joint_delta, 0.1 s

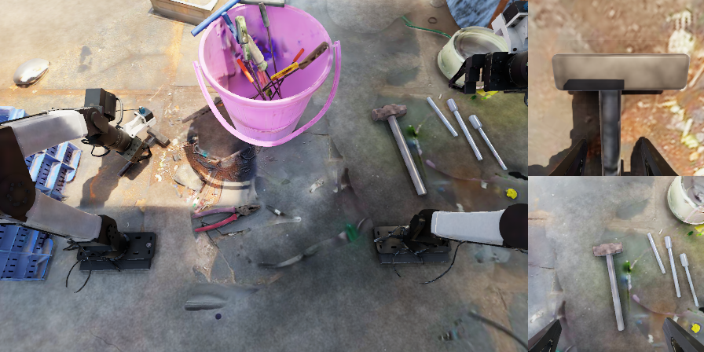R joints -12 77 98 -84 -6 -11, 277 -443 313, 48 1 -88, 1 -100 -1, 95. L joints 1 92 46 -33 9 36, 288 376 15, 18 -16 -97, -60 -80 2, 50. Camera -88 8 745, 36 -1 -93, -2 -100 0

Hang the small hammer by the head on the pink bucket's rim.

L500508497518500499496
